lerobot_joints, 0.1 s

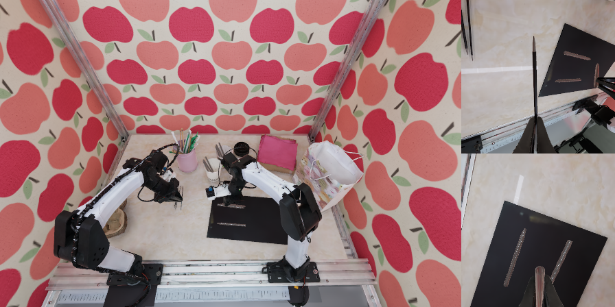R joints 36 105 85 -68 -23 -67, 245 -45 104, -21 33 -92, 96 25 -13, 7. L joints -16 87 71 -68 30 -29, 247 147 143, -5 -50 -86, 20 -85 48, 2. Camera -114 -48 890, 63 -2 -78, -1 -100 1
{"right_j1.pos": 35.9, "right_j2.pos": 105.4, "right_j3.pos": 84.9, "right_j4.pos": -67.6, "right_j5.pos": -23.4, "right_j6.pos": -67.1, "right_grip.pos": 8, "left_j1.pos": -15.7, "left_j2.pos": 87.1, "left_j3.pos": 70.8, "left_j4.pos": -68.0, "left_j5.pos": 30.4, "left_j6.pos": -28.7, "left_grip.pos": 2}

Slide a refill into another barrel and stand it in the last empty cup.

{"right_j1.pos": 30.1, "right_j2.pos": 98.7, "right_j3.pos": 75.5, "right_j4.pos": -55.3, "right_j5.pos": -42.4, "right_j6.pos": -89.1, "right_grip.pos": 0, "left_j1.pos": -24.2, "left_j2.pos": 85.9, "left_j3.pos": 76.6, "left_j4.pos": -75.3, "left_j5.pos": 47.2, "left_j6.pos": -45.4, "left_grip.pos": 0}
